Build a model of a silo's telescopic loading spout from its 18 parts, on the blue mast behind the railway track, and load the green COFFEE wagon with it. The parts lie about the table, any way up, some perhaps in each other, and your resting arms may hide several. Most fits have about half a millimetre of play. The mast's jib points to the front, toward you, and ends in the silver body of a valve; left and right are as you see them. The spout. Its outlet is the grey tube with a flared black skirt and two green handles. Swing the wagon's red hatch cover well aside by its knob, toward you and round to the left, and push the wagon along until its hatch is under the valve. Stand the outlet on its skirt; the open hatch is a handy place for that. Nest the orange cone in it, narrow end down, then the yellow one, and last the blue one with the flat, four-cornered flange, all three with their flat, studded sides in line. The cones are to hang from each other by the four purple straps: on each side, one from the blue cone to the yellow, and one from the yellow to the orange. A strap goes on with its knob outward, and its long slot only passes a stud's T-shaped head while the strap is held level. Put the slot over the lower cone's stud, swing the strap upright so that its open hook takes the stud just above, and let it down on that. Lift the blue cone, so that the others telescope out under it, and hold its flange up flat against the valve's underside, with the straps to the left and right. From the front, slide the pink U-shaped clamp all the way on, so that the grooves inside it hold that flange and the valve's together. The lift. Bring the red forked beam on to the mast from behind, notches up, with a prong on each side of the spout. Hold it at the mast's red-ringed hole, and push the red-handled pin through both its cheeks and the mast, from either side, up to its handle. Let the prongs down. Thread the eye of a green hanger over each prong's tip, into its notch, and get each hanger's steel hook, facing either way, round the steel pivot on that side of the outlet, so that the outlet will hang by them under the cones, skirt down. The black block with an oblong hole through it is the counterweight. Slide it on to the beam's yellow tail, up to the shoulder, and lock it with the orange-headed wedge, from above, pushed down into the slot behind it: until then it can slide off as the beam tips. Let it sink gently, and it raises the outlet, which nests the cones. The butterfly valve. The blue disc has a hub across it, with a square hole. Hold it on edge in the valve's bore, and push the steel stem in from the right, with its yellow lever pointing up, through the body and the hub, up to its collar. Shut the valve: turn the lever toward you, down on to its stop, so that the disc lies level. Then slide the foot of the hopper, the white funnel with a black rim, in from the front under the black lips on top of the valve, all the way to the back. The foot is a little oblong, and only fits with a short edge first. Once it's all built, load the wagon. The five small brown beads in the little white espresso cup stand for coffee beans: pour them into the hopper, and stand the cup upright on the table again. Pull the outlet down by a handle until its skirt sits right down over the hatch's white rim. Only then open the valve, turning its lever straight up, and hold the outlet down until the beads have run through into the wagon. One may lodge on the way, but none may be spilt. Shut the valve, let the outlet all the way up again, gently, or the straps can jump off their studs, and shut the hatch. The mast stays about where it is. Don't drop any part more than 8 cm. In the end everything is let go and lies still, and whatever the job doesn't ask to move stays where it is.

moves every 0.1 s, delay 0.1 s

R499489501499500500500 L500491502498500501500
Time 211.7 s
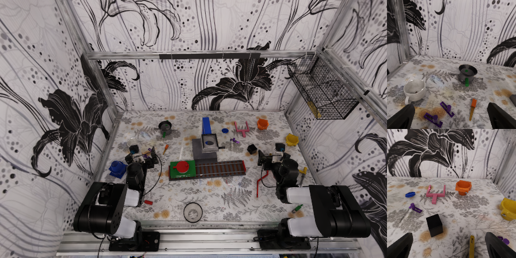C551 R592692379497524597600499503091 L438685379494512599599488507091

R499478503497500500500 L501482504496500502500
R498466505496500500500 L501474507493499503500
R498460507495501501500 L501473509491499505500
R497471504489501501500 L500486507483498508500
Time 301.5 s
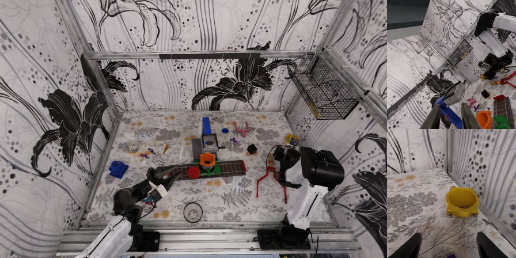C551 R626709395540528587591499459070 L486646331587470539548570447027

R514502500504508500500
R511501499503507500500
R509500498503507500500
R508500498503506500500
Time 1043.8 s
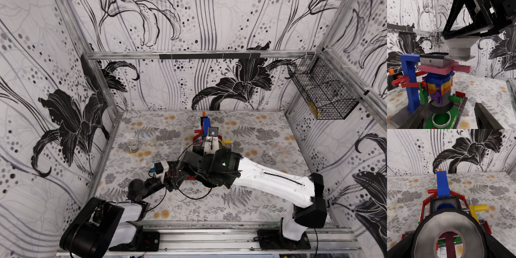C551 R516644352508547588600499491083 L490665344587483546547500412059

R498501499
hold
hold
hold
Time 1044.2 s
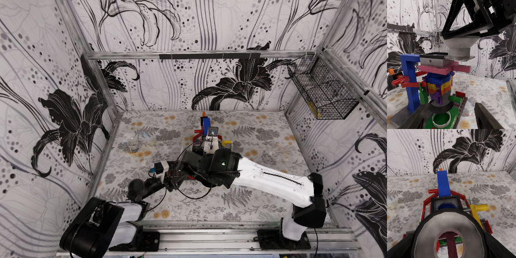C551 R516644352508548587600500491083 L490665344587483546547500412059

R500501500499498499490
R500501501499496499490
R500501501499495500490
R500502500499494500490
R500502500499494500490
R500502500500494500490
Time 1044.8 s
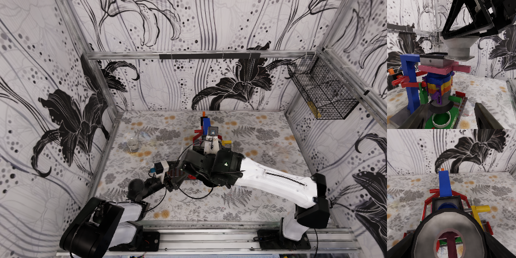C551 R516644352505548588600500494083 L490665344587483546547500412059

R500502500500494500490
R500502500499494500490
R500501501499494499490
R501502501499494499490
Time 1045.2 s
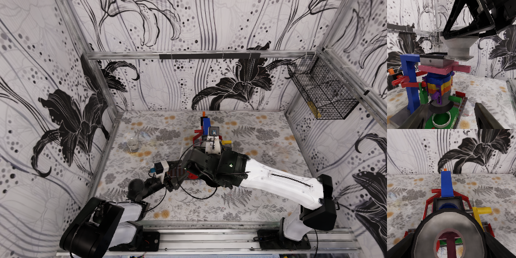C551 R516644353501548588600500498083 L490665344587483546547500412059

R501502500499494499490
R501502500499494499490
R501502500500494499490
R501502500500494499490
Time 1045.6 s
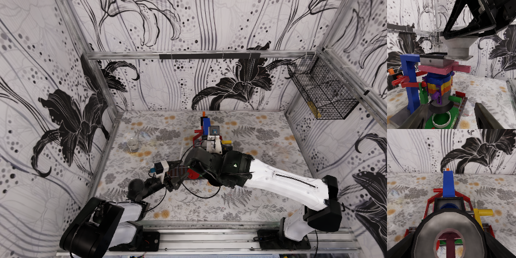C551 R516644353498548588600500503083 L490665344587483546547500412059

R501502501500495499490
R500502501499496499490
R500502501
R501502502
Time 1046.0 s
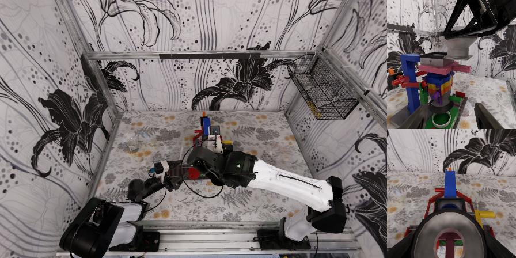C551 R516644353495548587600500506083 L490665344587483546547500412059

R501502502
R502502503
R501502503
R501502503
